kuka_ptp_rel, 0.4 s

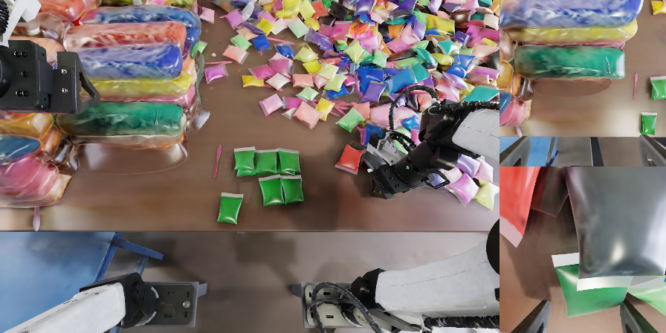R joints -25 99 58 -51 0 -44, 248 -332 16, -5 2 -100, 31 -95 -4, 62. L joints 13 77 99 -85 5 12, 273 264 309, 47 2 -88, 0 -100 -2, 94. Camera 53 -1 552, 43 0 -90, 0 -100 0

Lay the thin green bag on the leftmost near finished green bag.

R: PTP_REL {A1 -0.12, A2 -0.04, A3 -0.15, A4 0.28, A5 -0.09, A6 -0.15}
R: GRIP(61.6)
